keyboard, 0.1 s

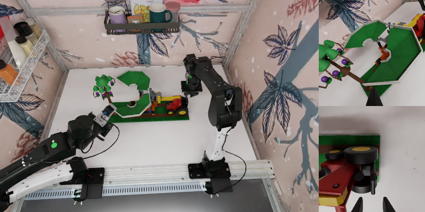R 161 747 567, -3 100 7, 100 3 4, 27. L -210 637 386, 36 36 86, 76 43 -49, 0. Camera 893, 0 83 55, 100 0 0

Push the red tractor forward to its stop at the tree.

R> f4 k1 L> d1
